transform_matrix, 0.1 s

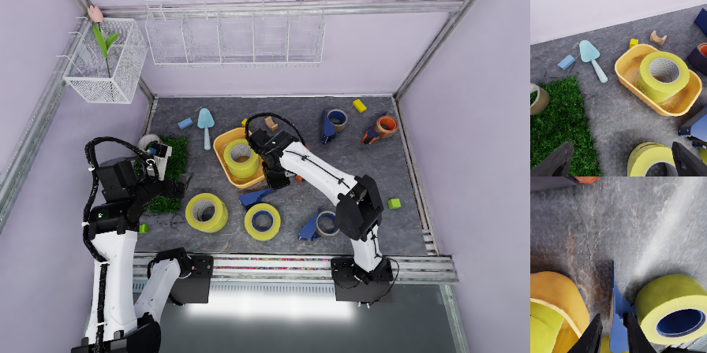R 278 -5 95, -7 7 -100, -94 -34 4, 23. L 266 287 234, 71 -26 -65, -33 -94 1, 91. Camera 0 0 851, 38 3 -93, 2 -100 -3
right matrix: 0.336 -0.940 -0.067 0.278 -0.938 -0.340 0.067 -0.005 -0.086 0.040 -0.996 0.095; gripper: 0.023
left matrix: 0.616 -0.334 0.714 0.266 -0.210 -0.943 -0.259 0.287 0.759 0.009 -0.651 0.234; gripper: 0.091

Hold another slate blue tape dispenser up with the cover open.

right matrix: 0.340 -0.939 -0.047 0.279 -0.938 -0.342 0.062 -0.009 -0.074 0.023 -0.997 0.118; gripper: 0.024
left matrix: 0.616 -0.333 0.714 0.266 -0.210 -0.943 -0.258 0.287 0.759 0.009 -0.651 0.234; gripper: 0.092
